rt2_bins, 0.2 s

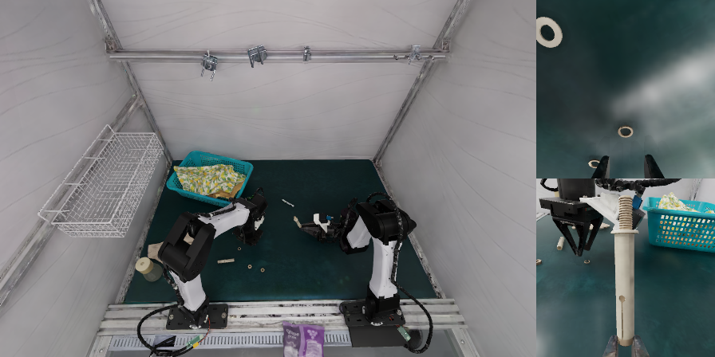R 305 -89 58, 16 98 -10, 99 -15 6, 10. L 254 134 34, -1 1 -100, -49 -87 0, 24. Camera -126 68 882, 65 -2 -76, -2 -100 1

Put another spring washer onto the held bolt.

0 128 128 128 128 128 128 255 129 128 124 128 128 128 190
